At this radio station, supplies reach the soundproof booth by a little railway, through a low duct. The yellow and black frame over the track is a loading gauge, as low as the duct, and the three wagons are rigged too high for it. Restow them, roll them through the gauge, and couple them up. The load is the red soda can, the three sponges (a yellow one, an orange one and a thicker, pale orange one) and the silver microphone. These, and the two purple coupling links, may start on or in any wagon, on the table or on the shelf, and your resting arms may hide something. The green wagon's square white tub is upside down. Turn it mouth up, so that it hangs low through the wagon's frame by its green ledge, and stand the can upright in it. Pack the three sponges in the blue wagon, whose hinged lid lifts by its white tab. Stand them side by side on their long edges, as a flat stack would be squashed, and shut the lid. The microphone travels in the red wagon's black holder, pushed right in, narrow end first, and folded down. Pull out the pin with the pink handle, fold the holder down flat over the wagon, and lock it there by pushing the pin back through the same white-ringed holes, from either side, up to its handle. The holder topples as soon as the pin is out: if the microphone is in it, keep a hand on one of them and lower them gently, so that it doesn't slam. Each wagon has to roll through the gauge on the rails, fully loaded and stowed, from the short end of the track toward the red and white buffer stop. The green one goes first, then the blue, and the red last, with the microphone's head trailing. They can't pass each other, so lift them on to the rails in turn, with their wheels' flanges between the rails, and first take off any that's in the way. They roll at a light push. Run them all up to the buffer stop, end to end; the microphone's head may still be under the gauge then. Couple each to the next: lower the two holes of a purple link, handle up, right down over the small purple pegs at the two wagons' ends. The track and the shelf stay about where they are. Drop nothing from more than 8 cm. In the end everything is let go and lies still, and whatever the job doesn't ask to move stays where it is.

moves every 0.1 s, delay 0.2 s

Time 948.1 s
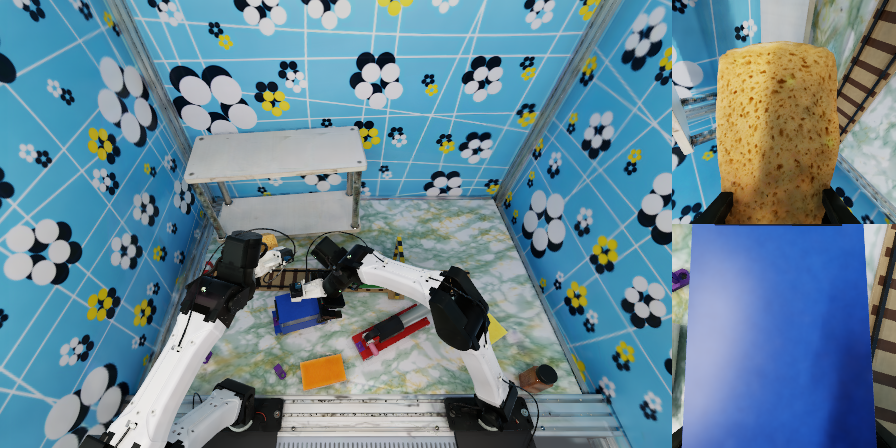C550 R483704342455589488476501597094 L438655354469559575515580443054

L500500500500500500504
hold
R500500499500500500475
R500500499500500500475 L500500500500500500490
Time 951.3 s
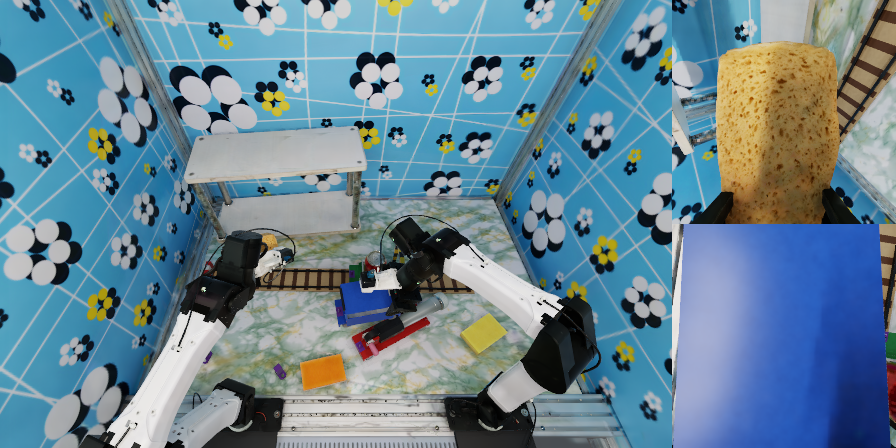C550 R533679336460592495488501599081 L438655354469559575515581443054

R553476488504497508490
R553476487504497508490 L500500500500500500490
R552476489505497508490
R552478490506497508490 L500500500500500500504
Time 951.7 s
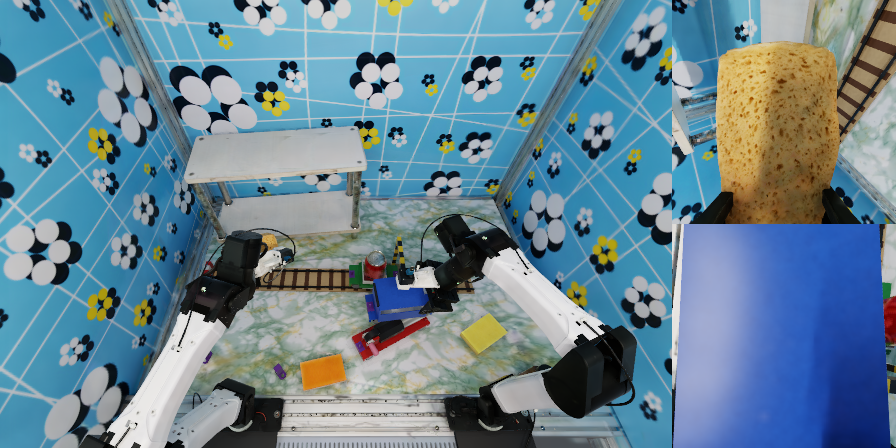C550 R554676336458591499493498600081 L438655354469559575515581443054

R552481498507498506490
R552482506509499505490 L500500500500500500490
R548486522511499504490
R546489536513500502490 L500500500500500500504
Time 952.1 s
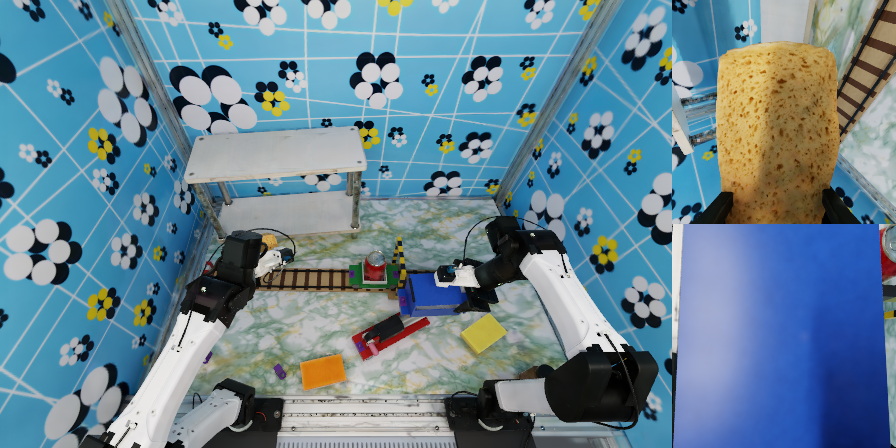C550 R575674336458591505500494600081 L438655354469559575515581443054

R535496549513497501490
R528499555514496500490
R520502557512496500490 L500500500500500500490
R516503556509498500490
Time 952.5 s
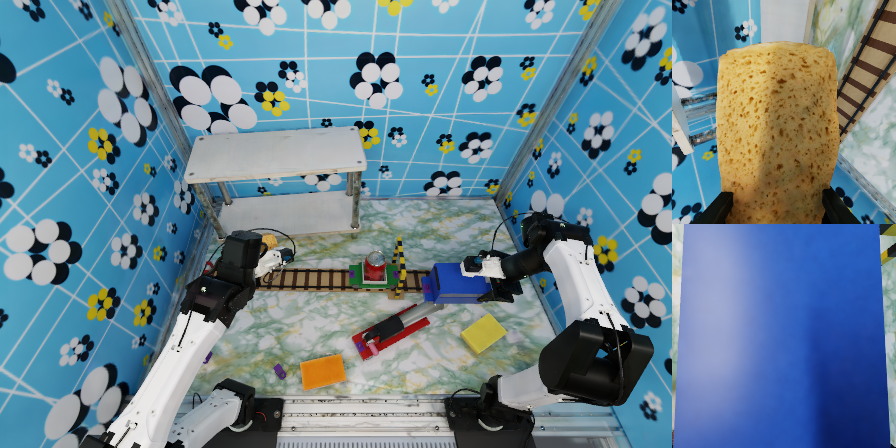C550 R589676348459591512503488599081 L438655354469559575515581443054

R508512550501500502490 L500500500500500500504
R501520546494501505490
R495529542492501506490
R490532541492500506490 L500500500500500500490
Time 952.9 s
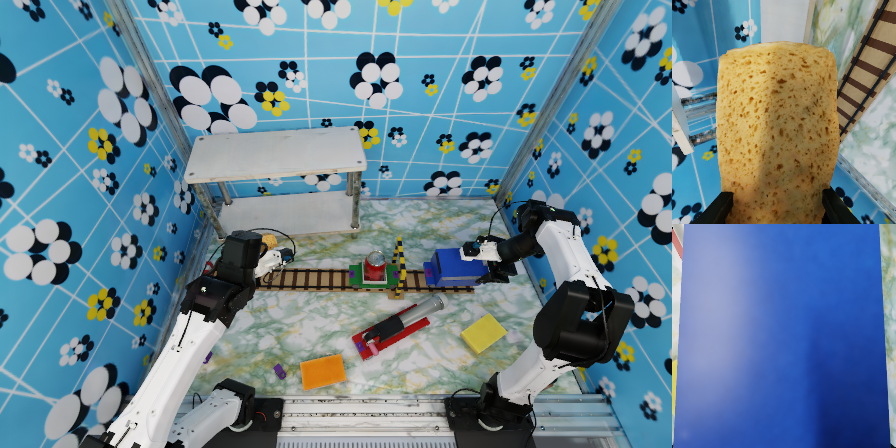C550 R593684363459591510501489599081 L438655354469559575515581443054

R489526523494501506490
R490520509495501506490 L500500500500500500504
R493505500498502505490
R494498499499502505490
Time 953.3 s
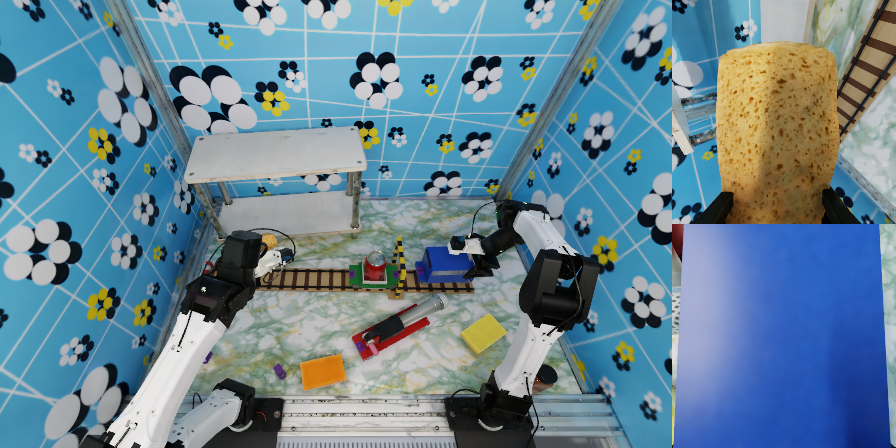C550 R591698372457590500501500600081 L438655354469559575515581443054

R494494501500501505490 L500500500500500500490
R495492502500501505490
R494492501500501505490 L500500500500500500504
R494492501500501505490
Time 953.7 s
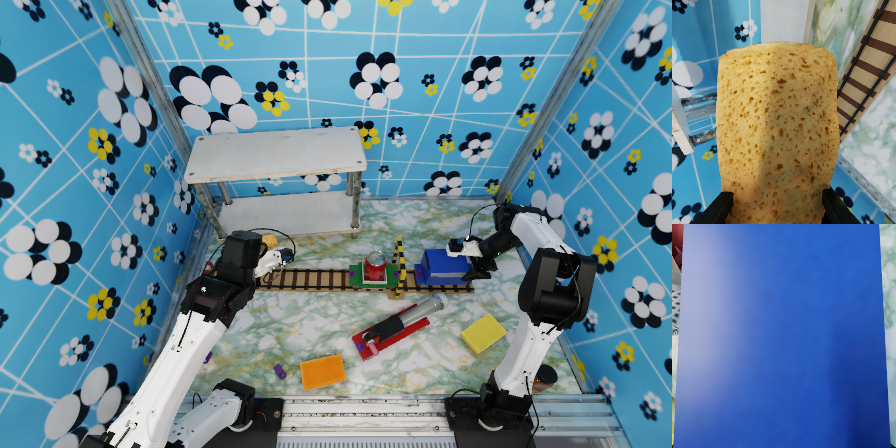C550 R591699371457590500501501600081 L438655354469559575515581443054

R495492501500501505490
R496493500500501504490 L500500500500500500490
R497494500
R499496500 L500500500500500500504
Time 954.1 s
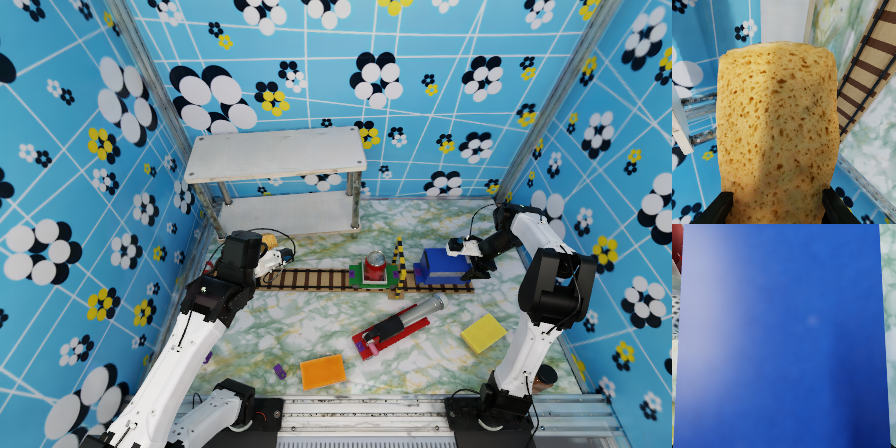C550 R590698371454589500501501600081 L438655354469559575515581443054

R500497500
hold
L500500500500500500490
hold
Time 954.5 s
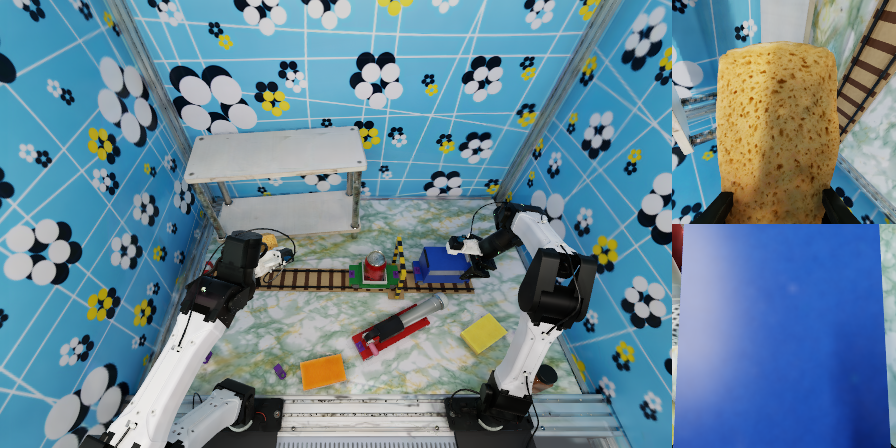C550 R590697371452588500502501600081 L438655354469559575515581443054

L500500500500500500504
hold
R501505500501501498490
R501511501502502497490 L500500500500500500490
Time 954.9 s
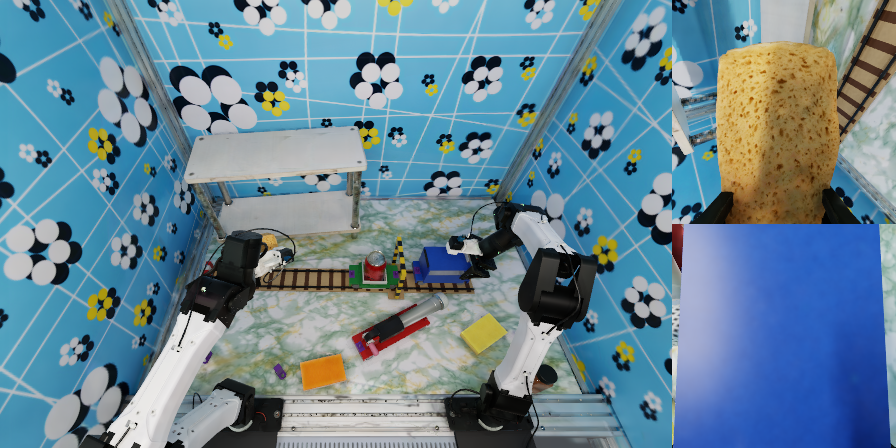C550 R590697371452588500502501600081 L438655354469559575515581443054

R501514501502502497490
R502513500502502497490 L500500500500500500504
R502510501502501497490
R502509500502500497490
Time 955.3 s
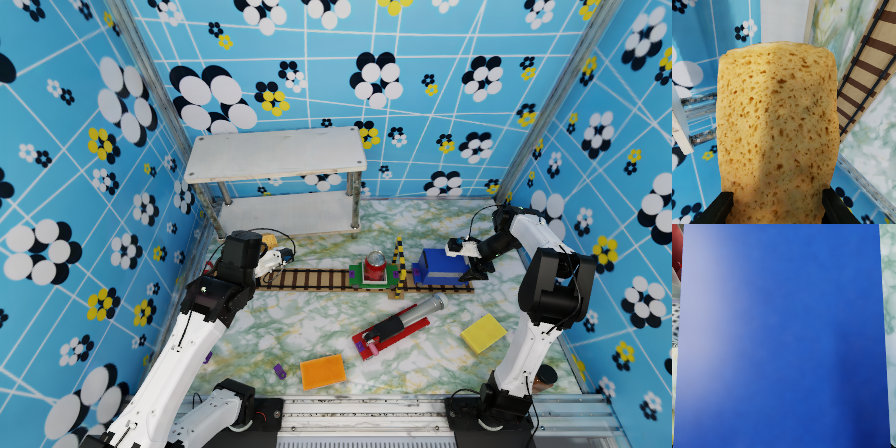C550 R589701371452588500504502600081 L438655354469559575515581443054

R502506499502500497490 L500500500500500500490
R502505499502500497490
R502503500502499497490 L500500500500500500504
R502502500502499497490
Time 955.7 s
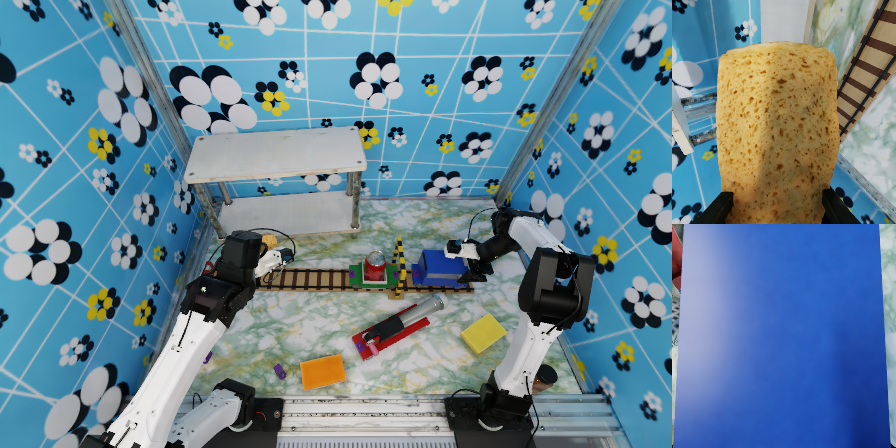C550 R589702371452588500505502600081 L438655354469559575515581443054

R502501500502499497490
R502501500502499497490 L500500500500500500490
R502501499501499497490
L500500500500500500504
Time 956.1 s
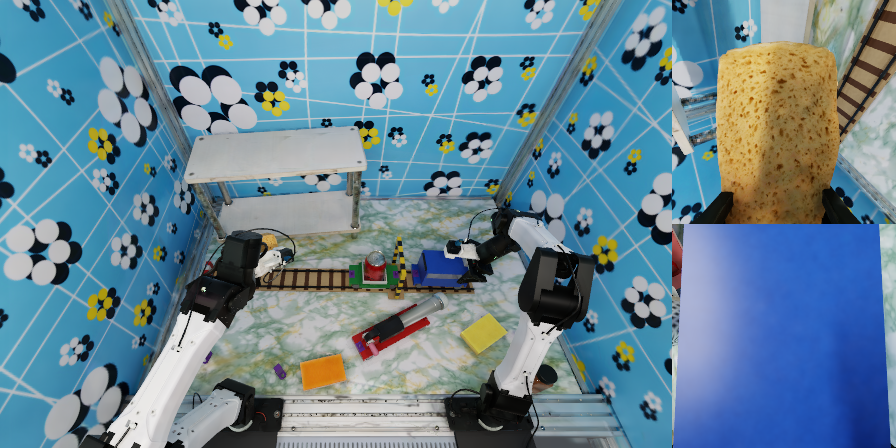C550 R589703371453588501505502600081 L438655354469559575515581443054

hold
R502501499
L500500500500500500490
hold
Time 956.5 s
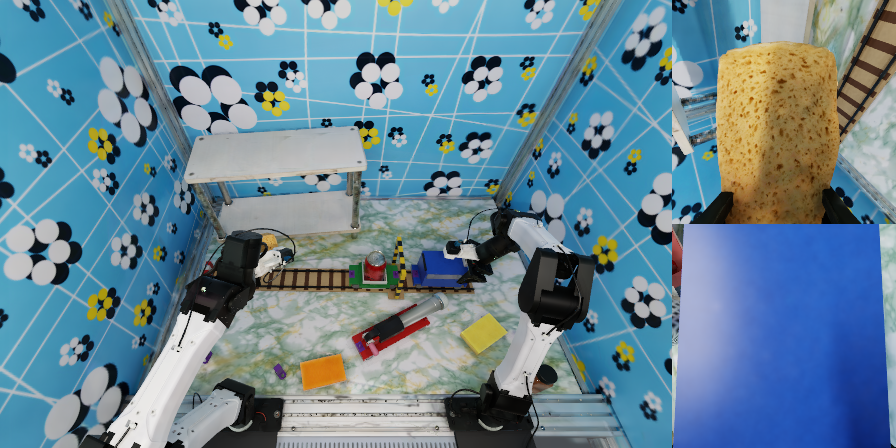C550 R589703371454589501504501600081 L438655354469559575515581443054

L500500500500500500504
hold
R501500500500500500515
R501500500500500500515 L500500500500500500490
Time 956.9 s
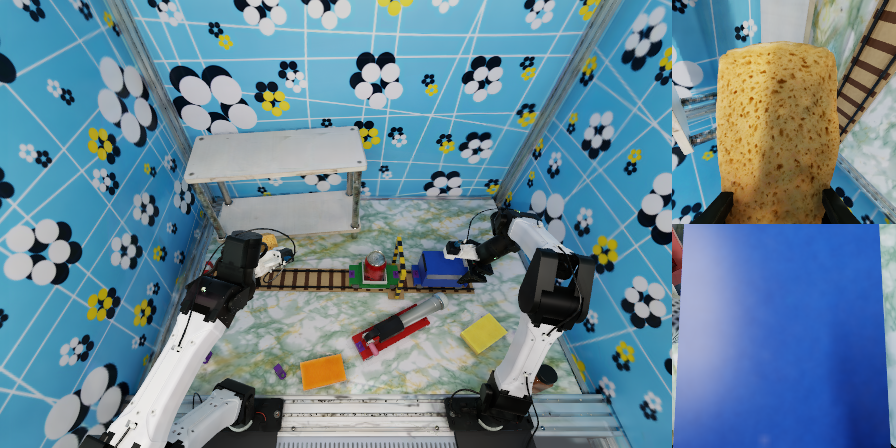C550 R589703371454589501504501600081 L438655354469559575515581443054

R501500500500500500511
L500500500500500500504
hold
hold
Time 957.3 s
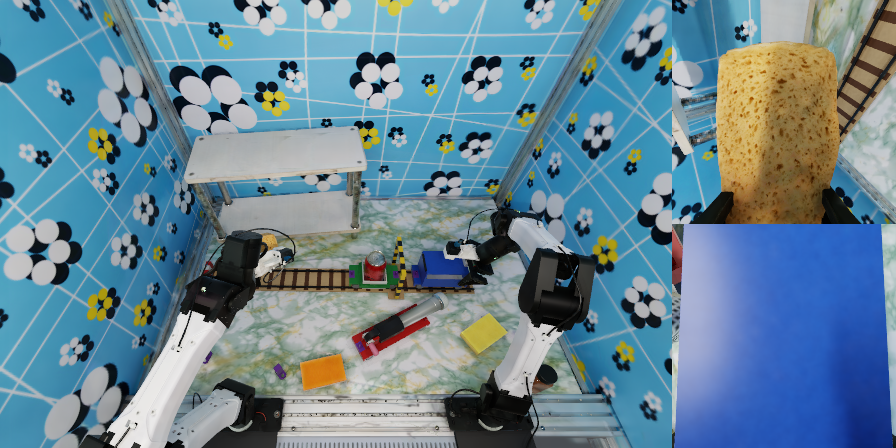C550 R590703371455589501504501600094 L438655354469559575515581443054

R499499494498499501500 L500500500500500500490
R497498487495498501500
R503486490496500502500 L500500500500500500504
R510475495497501502500
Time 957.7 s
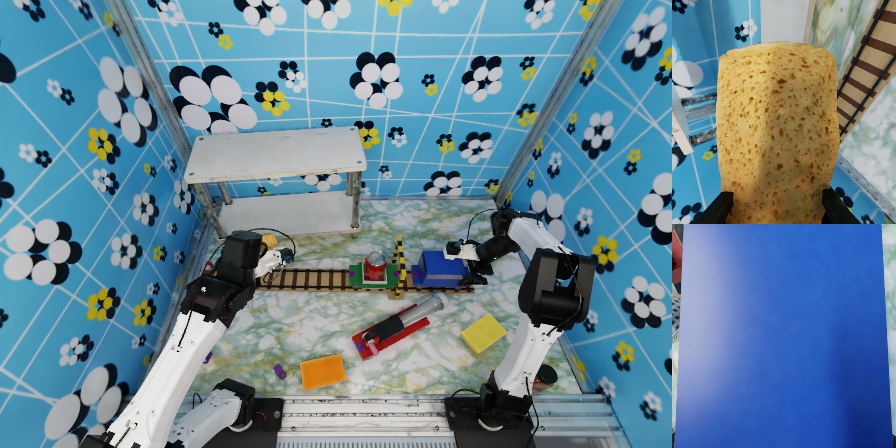C550 R590703371455589501504501600094 L438655354469559575515581443054

R517462512505509503500
R521455527511517504500 L500500500500500500490
R515458521513527509491
R507461515514534513491 L500500500500500500504
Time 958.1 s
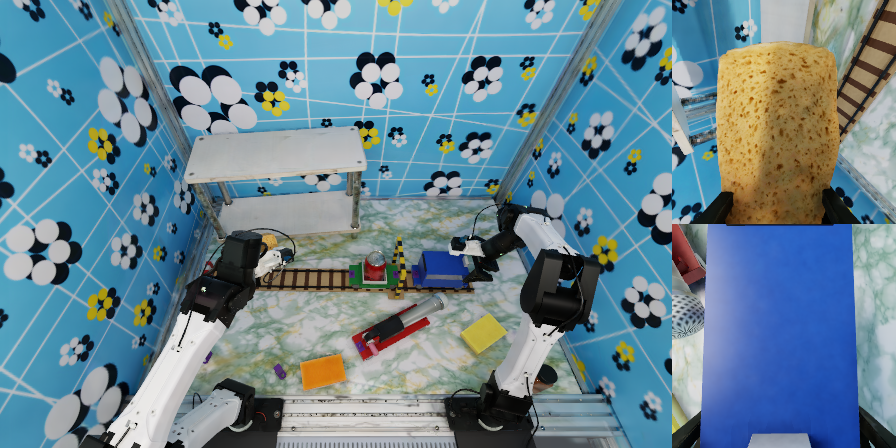C550 R594695373455589506510498600094 L438655354469559575515581443054

R502465510516539516486
R502467511517542517490
R504470515519544517486 L500500500500500500490
R507471517520545518491
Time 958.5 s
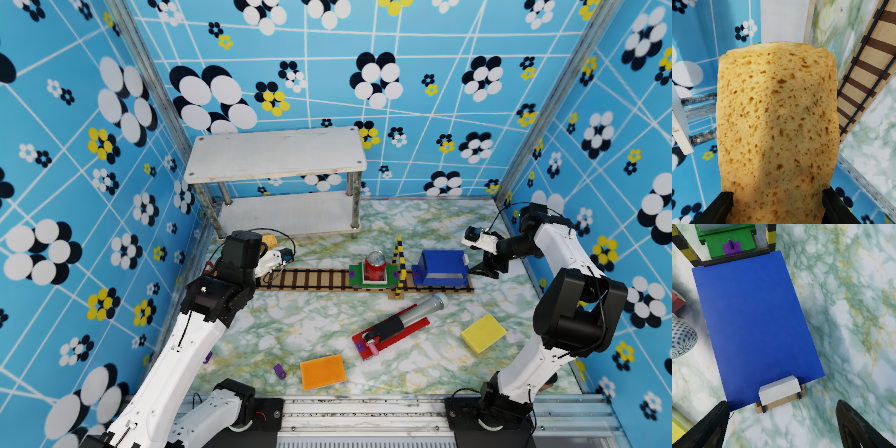C550 R595686371454583532544490589077 L438655354469559575515581443054

R509473517521546518487 L500500500500500500504
R512473517522546517491
R515476515523547516487
R516477514524548515491 L500500500500500500490
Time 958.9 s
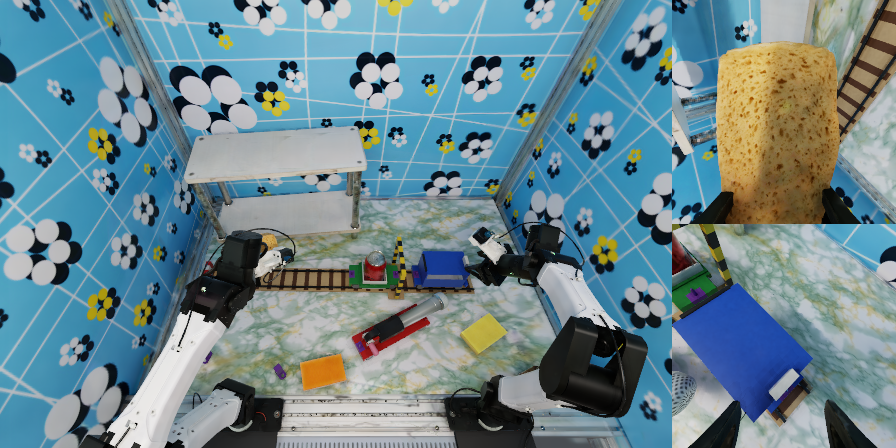C550 R595684367464571561580489560061 L438655354469559575515581443054

R513479512524546515487
R512479511525544514491 L500500500500500500504
R504486509521535512489
R496494506517526510493
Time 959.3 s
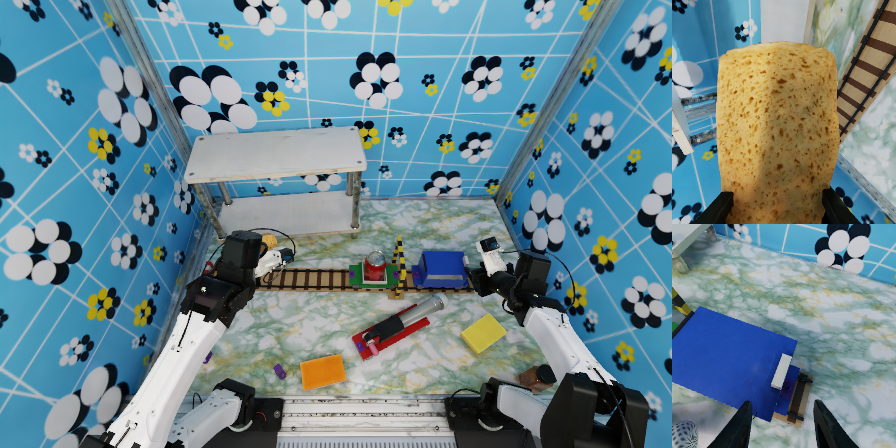C550 R594686365486560579598494521044 L438655354469559575515581443054

R500489509514517507500 L500500500500500500490
R506482512513512505500
R510483512510509503500 L500500500500500500504
R508483512509506502500
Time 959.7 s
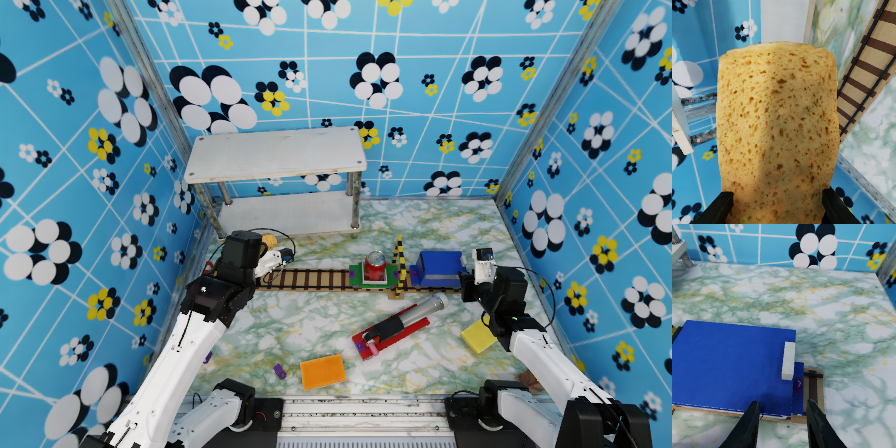C550 R590689363496554584600500505038 L438655354469559575515581443054

R505483511509504501500
R504484511509503500500 L500500500500500500490
R503485510508502500500
R502488508506501500500 L500500500500500500504
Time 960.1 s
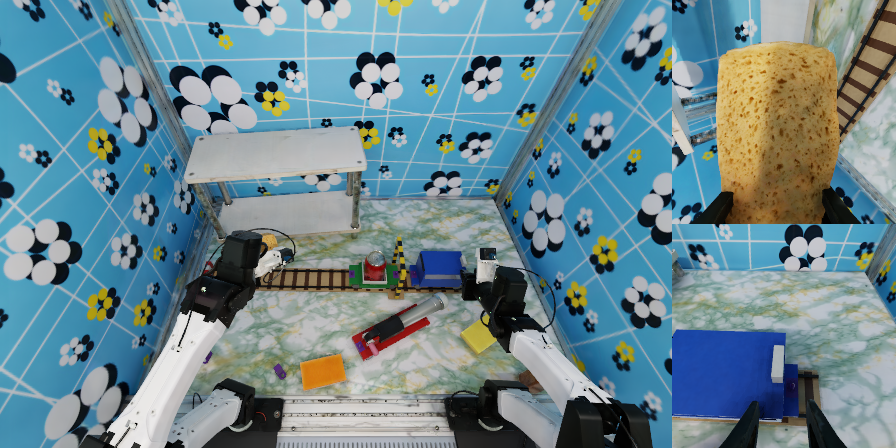C550 R592688364499551586600501501038 L438655354469559575515581443054

R501491506505500500500
R500493504503500500500
R500496502 L500500500500500500490
hold
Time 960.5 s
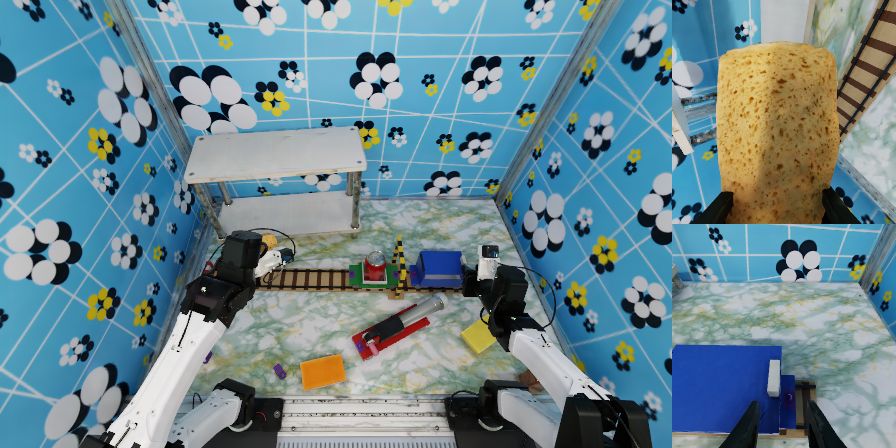C550 R592685366500547588600502500038 L438655354469559575515581443054

L500500500500500500504
hold
R495500511502500500500
R491501522504500500500 L500500500500500500490
